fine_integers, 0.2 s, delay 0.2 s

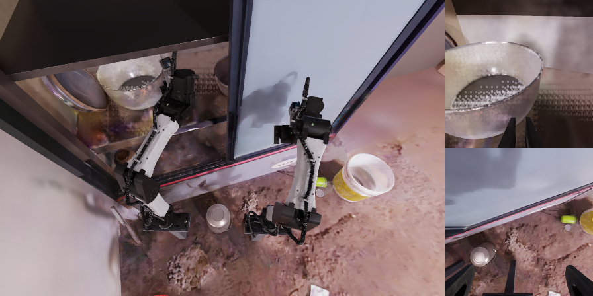R 272 -275 760, 49 -2 -87, -1 -100 1, 94. L 440 206 880, 80 59 -16, 59 -81 -1, 10. Camera -173 -33 1393, 52 2 -85, 3 -100 0
27169,-27529,75958,30229,-59,7989,9379,44047,20550,87977,-20179,-6508,-17150,975

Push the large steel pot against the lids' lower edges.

27162,-27522,75975,30230,-68,7999,9400,48571,18625,86024,-19847,-6915,-16936,908
